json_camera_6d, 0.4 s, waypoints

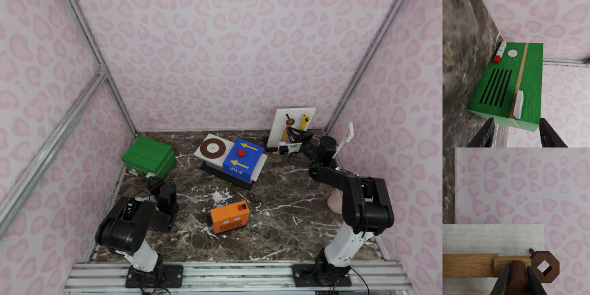R 309 -72 908, -46 -67 58, 0 -66 -75, 20. L -301 155 899, -61 -45 65, -13 -75 -65, 49. Camera 887, 0 -64 -77
{"right": {"position": [0.309, -0.072, 0.908], "rotation": [-0.889, 0.344, -0.302, 0.002, -0.656, -0.754], "gripper": 0.020}, "left": {"position": [-0.301, 0.155, 0.899], "rotation": [-0.780, 0.481, -0.400, -0.132, -0.752, -0.646], "gripper": 0.049}}

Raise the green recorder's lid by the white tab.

{"right": {"position": [0.310, -0.080, 0.911], "rotation": [-0.891, 0.343, -0.296, -0.002, -0.656, -0.755], "gripper": 0.008}, "left": {"position": [-0.314, 0.128, 0.912], "rotation": [-0.796, 0.430, -0.425, -0.081, -0.773, -0.629], "gripper": 0.050}}
